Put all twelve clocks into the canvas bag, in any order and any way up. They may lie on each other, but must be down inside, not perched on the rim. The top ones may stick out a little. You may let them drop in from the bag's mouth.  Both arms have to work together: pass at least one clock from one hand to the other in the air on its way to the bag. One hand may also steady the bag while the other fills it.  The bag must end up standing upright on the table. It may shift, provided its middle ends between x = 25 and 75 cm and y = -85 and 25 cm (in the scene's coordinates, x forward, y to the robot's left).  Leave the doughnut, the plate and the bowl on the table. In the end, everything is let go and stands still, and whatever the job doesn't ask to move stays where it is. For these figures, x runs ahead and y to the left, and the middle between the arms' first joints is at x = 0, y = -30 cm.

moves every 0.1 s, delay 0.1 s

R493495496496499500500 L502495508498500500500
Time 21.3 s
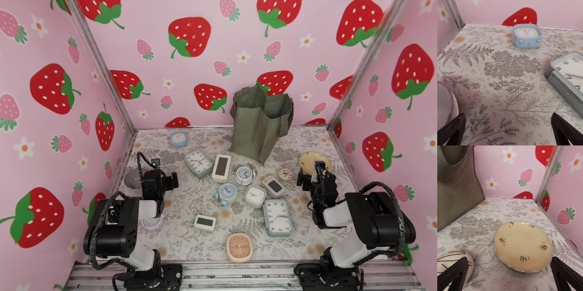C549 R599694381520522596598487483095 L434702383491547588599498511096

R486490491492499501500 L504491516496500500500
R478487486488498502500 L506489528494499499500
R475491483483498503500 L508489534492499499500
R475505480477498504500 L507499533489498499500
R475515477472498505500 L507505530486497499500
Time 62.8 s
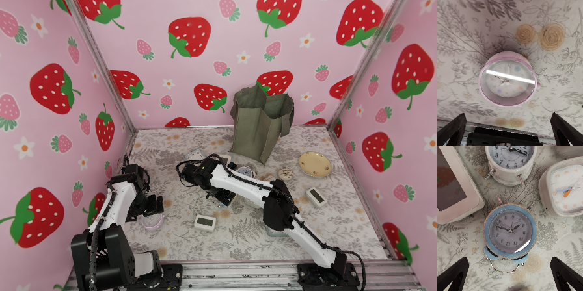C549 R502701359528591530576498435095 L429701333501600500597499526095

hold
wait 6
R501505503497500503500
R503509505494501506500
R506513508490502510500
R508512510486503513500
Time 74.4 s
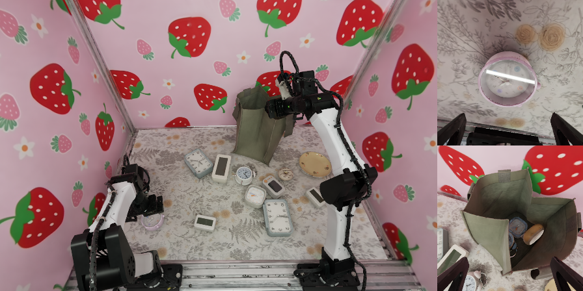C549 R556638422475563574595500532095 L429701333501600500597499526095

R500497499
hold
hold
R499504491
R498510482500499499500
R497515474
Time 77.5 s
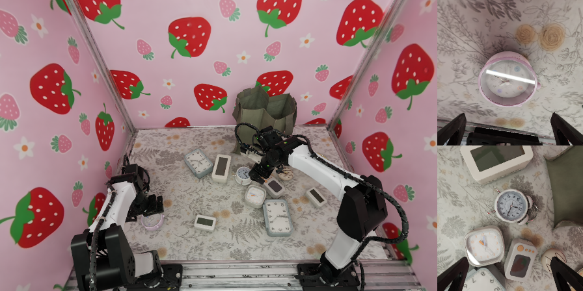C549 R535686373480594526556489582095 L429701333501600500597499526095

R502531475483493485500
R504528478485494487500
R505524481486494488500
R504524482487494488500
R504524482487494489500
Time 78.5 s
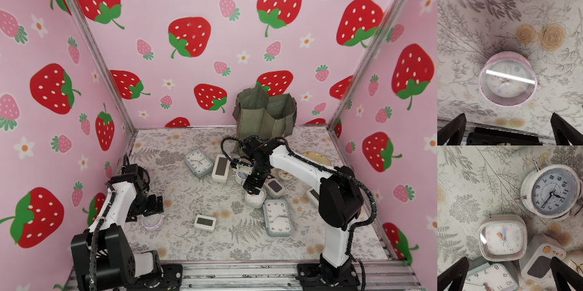C549 R533697365493599508546496588095 L429701333501600500597499526095

R506519487490495491500
R507515488491496492500
R507512490492497493500
R507511490492498494500
R507511490493498494500
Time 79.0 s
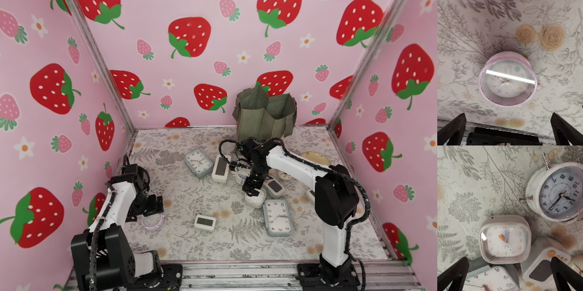C549 R532699365495600506544497590095 L429701333501600500597499526095

R507511490493498494500
R507510491493498494500
R505506493495498496500
R503502496497499498500
R502500497
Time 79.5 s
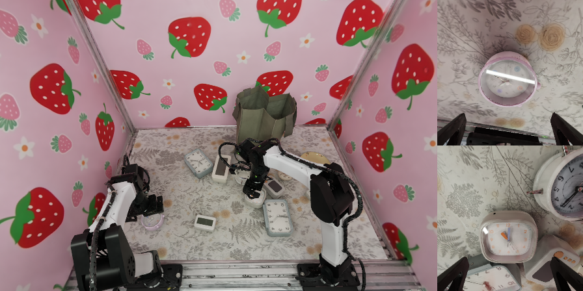C549 R534702363500600499543501590095 L429701333501600500597499526095

hold
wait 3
R498514502
R497529503
R497535503
R498535502
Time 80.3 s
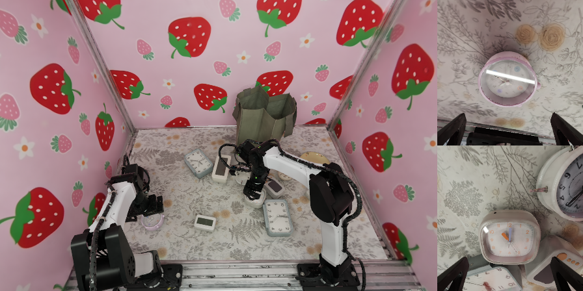C549 R534706362501600498542502591095 L429701333501600500597499526095

R497528504
R497523504
R497523503
R498525502
R499525501
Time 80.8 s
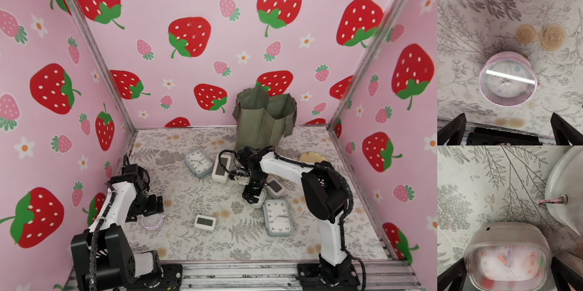C549 R534714363501600498542501591095 L429701333501600500597499526095

R499519501
R499512501
R499508501
R500507500
R500507500501500500460
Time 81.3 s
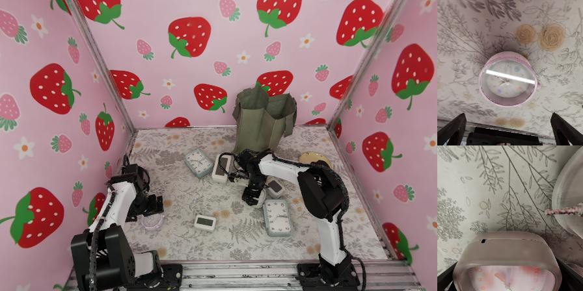C549 R534717363500600499542501591095 L429701333501600500597499526095

R500507499500500500460
R500506499500500500460
R500506499500500500460
R500506499500500500460
R500506499
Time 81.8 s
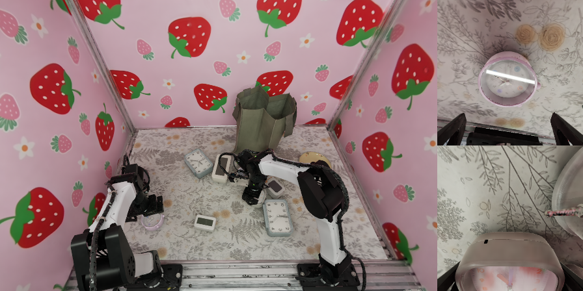C549 R534717363500600498542501591090 L429701333501600500597499526095

R500506499
R500496500501501500490
R500485501
R500471505504502502490
R499457509506503504490
R499444513509504506490
R499434518511505508490 L499503500500498500500
R499432520513506509490 L499506501500496500500
R502435521512508509490 L499508502500494500500
R504450515509507507490 L500509501499494500500
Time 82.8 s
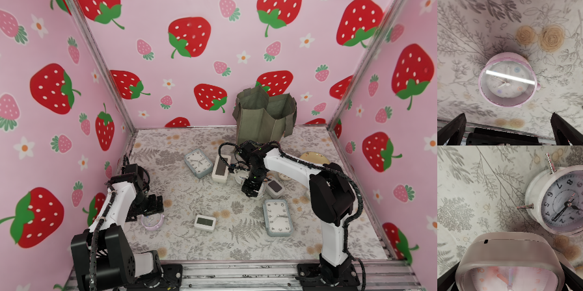C549 R531701368493599509544495589090 L428701334501600501596499528095

R504451516510508507490 L500511500498491499500
R503448517511508508490 L499513500498488499500
R502440522514509510490 L499514500498486499500
R502445520513508510490 L499512499498488500500
R503444522514509511490 L499512500498486500500
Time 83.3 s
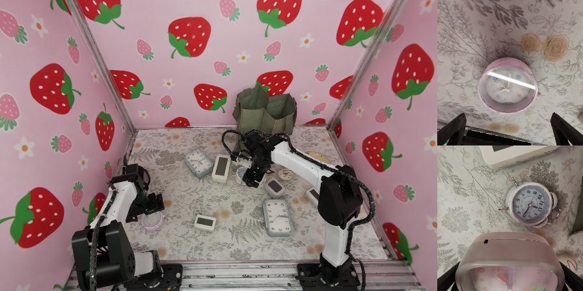C549 R532689374487597519550490586090 L428703335501600501592499538095

R503444523514509511490 L498512501498484499500
R502440528516510512490 L498514501498483499500
R502435531518511514490 L498515500498483499500
R502432532520511515490 L499515500498483499500
R502433533520511515490 L499514500498484499500
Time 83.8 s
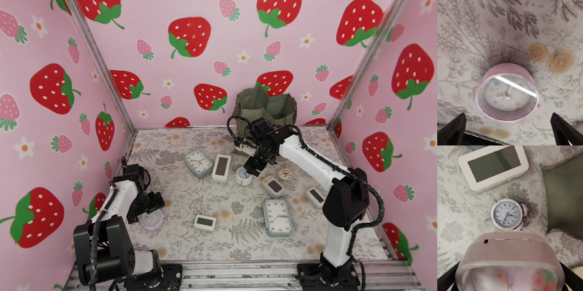C549 R532677382480593532559485580090 L427706337501600501585499553095

R501432535521511516490 L499515499498488500500
R500432537521511516490 L499517498498491500500
R501433536521510516490 L499517497498494499500
R501432538522511517490 L500518497498496499500
R501434540522511517490 L500518497499497499500
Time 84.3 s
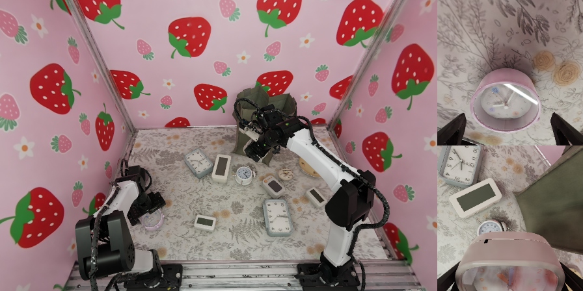C549 R533663393473583548568481571090 L427709337501600501579499561095

R501436539521510517490 L500517497499497500500
R501436541522511517490 L500517497
R501439544522511517490 L500517498
R500445543520510516490 L500517497
R501447547520510516490 L500518497
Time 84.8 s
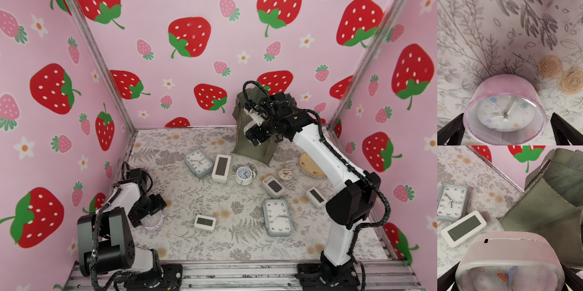C549 R533649405468569565578480560090 L427714337501600501578499562095

R503446548521511517490 L500519497
R503450539519509515490 L500516497
R504450537519509515490 L500512496
R503448537519509515490 L500508497
R504447542520509516490 L500507496
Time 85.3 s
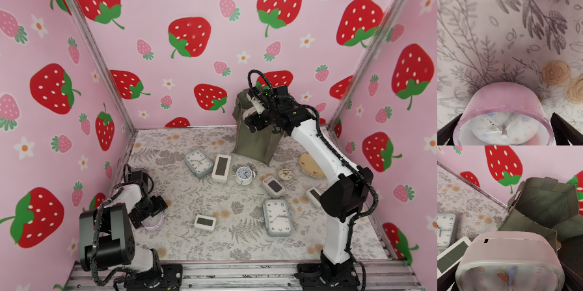C549 R533643417467558575584482551090 L427717338501600502578498562095

R505447544521510516490 L500507494
R507450544520510516490 L500507494497499499460
R507452543520510516490 L500506495497499499460
R507453543521509516490 L500504496498499499460
R507455543521509516490 L500504496498499499460
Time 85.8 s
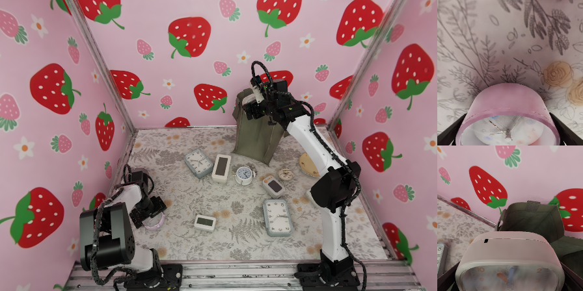C549 R533639432468544584590487541090 L427718337501600501578499562086

R508458543521509515490 L506496501500499499460
R508460543521508515490 L511488505502498499490
R508464536519507514490 L519479512504498498490
R508467531518507513490 L525469519507498498490
R508467526517506512490 L528462526511497498490
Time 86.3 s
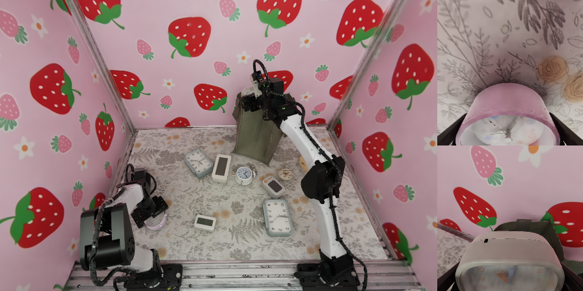C549 R533641446470533590594492534090 L431715339501600502578498563086

R507468523517505511490 L529460528512496497490
R507469521516505510490 L529462525511495497490
R508471520516505510490 L529463524510495496490
R508469516515504509490 L522470518509496497490
R508470513514504508490 L522468519509496496490
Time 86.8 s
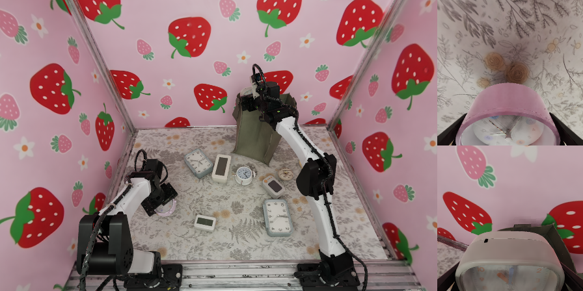C549 R533646453472527592595494531090 L442704349504599515576487564086

R508472512513503508490 L524466521510496496490
R508477512513503507490 L529461526512497496490
R508480511511503506490 L523467522511497496490
R508482509509503506490 L523468521511497496490
R507478507509503506490 L524467522511497495490
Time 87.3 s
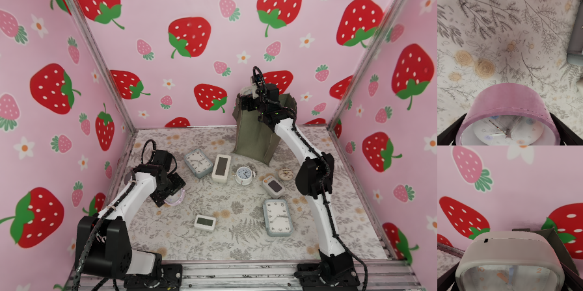C549 R533647455472523593595495530090 L450695355507597524573478565086

R507473505509503506490 L529460527513498495490
R508471504510503506490 L523465524511498495490
R508472504509503505490 L522467524511497495490
R507474504508502505490 L524469523510497495490
R506478502507502504490 L530464527512498494490
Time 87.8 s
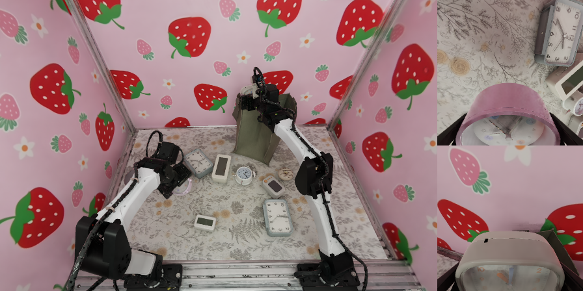C549 R534645456473519594596496529090 L460686362512593534570468564086

R503481501505501503490 L524467525512499495490
R501485499504500501514 L523466526512498495490
R499489498502499500506 L524465527513498494490
R499493498501499500506 L529460531514499493490
R499497498 L524465527513499494490
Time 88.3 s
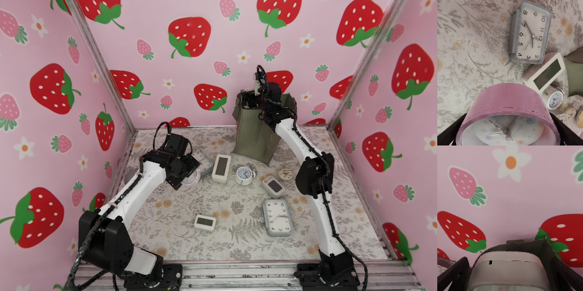C549 R535640457473512596596498527095 L469677369517589542567458561086

R499504498 L524463528514499493490
R499506498 L526462528514499492490
R499506498 L531456531515500491490
R499506498 L527460528514500492490
R499506499 L527459528514500491490
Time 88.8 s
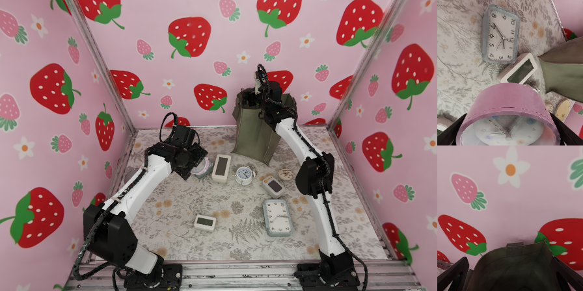C549 R535640457473513596596498527095 L478668377524583551564447556086

R499505499 L528459527514501490490
R500503499 L533455530515502489490
L529459525514502490490
R502495495 L530457525514502488490
R506490490499500499500 L532455526514503487490
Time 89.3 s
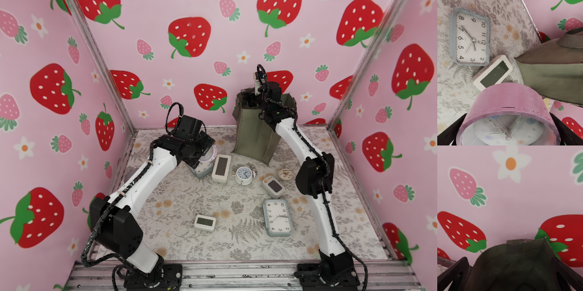C549 R535641457474515595596497527095 L485660384530576558559438552086

R508485485498500499500 L536450529515504485490
R508482487 L532455524514504487490
R509481485 L532454523514504486490
R511487484502499500500 L534452523514505485490
R512492483 L538447527515506483490
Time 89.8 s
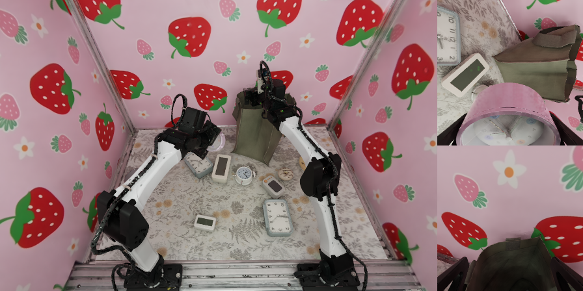C549 R538638450474519595596497527095 L495651393541566563551426545086

R509489488504499500500 L533452522514506485490
R509484486503499500500 L533452521514507484490
R510485482500499499500 L535451521514508482490
R510488481497499498500 L536450522514508482490
R514492477492499497500 L537450521514509480490
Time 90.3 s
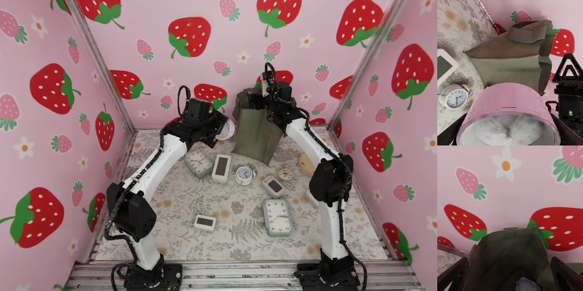C549 R542635445473521594596497528095 L504644400552556565542417538086

R516500474486499495500 L537451520514510479490
R518509470481499494500 L539452520514512477490
R519512468478499494500 L540453520514514476490
R519510466478498494500 L541458520514515475490
R520507464478498495500 L542461519514516475490
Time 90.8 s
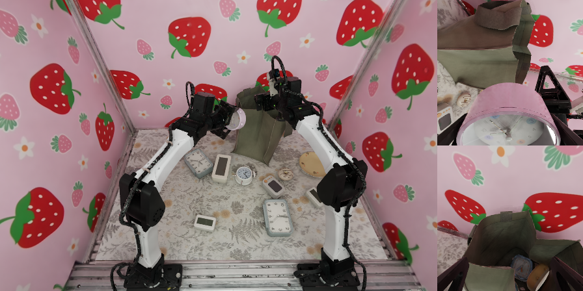C549 R548635436475540588596497528095 L516640407569541560527409531086

R521507463479498495500 L541464518514516476490
R520508463480498496500 L538464518514515477490
R514509471485498497500 L528461511514512482490
R511509475488498498500 L524460508514511484490
R509506479491498498500 L522459506514510485490
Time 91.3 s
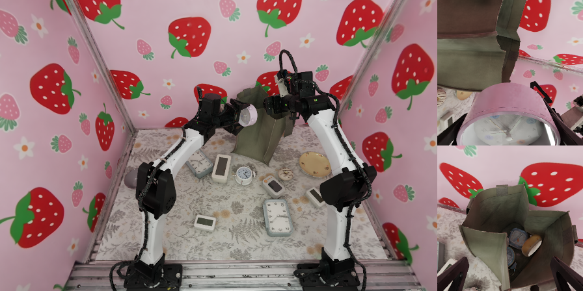C549 R555637425476558578596499529095 L527643414582526551513405528086

R509503482493498499500 L522461507514509486490
R509500485496499499500 L518466505513508488490
R505498490 L516470503512507490490
R502499494 L514469501512506491490
R500502497 L513467501512506491490
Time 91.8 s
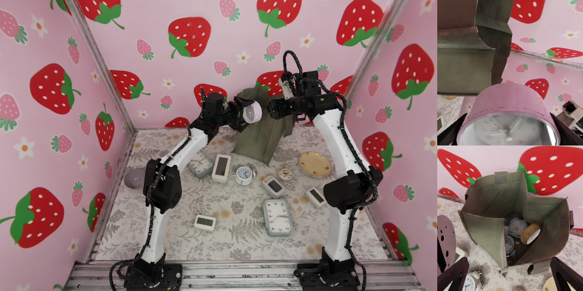C549 R558636421477561575596500529095 L532642418587517547506403525086

R500505498 L512467501512506491490
R500505498 L512469501511505492490
R500504499 L513471501511505492490
L510471500511504493490
L509470498511504494490
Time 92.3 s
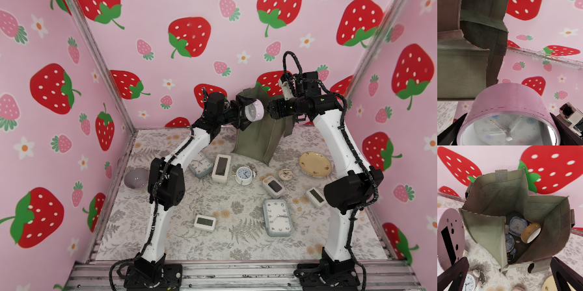C549 R558637420476563574595500530095 L535642421588513545502403523086

L507469496511504494490
L506468495511504495490
L506470495510503495490
L505471495510503495490
L505475496509502496490
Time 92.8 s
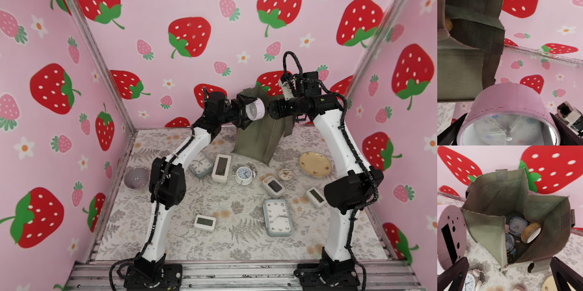C549 R558637420476563574595500531095 L535639421589509544500402520086

L504482496507502497490
L503489497504501498490
L502496498
hold
hold
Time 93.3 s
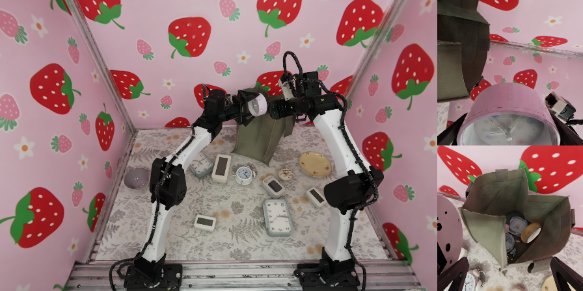C549 R558637420476563574595500531095 L537634419590504543498401514086

L499502501
L499502501
L499502501
L499502501
L499502501
L499502501
L499502501
L499502501
R502500493504499502500 L499502501
R504500486508498503500
R498499477513497505494 L499502501
R489488478520496507494 L499502500
R478480484525495509500
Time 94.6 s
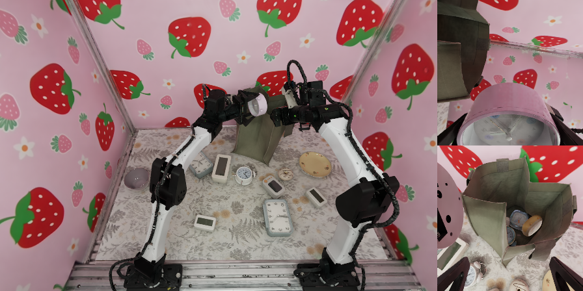C549 R560641409473558577595501532090 L537634419590504543498401514086

R471476488528494511500
R467478495526494511500
R470480499523495511500
R474482504520497511500
R477485503517497510500
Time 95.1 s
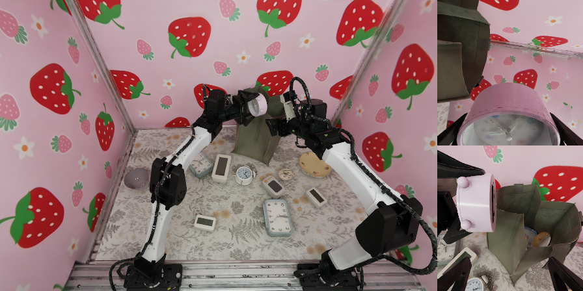C549 R552636405464536586592500538090 L537635419590504542498401515086

R478488503515497509500
R479488502515497509500
R478490507513498509500 L500498500
R476493511511498508500 L500497500
R477495521508499506500 L500497500
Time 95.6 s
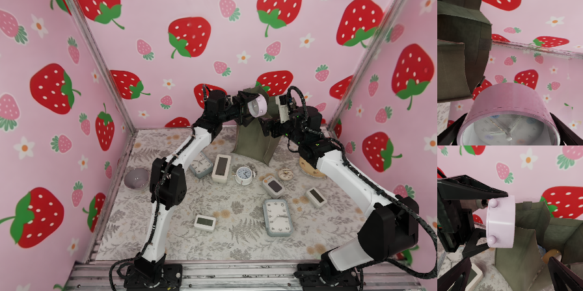C549 R544632405458519589590501543090 L537635419590505542498401515086

R478506529504500504500 L500497500
R484510527501501503500 L500497500
R487507525501501503500 L500497500
R489502521502501503500 L500497500
R488500522502502503500 L500497500
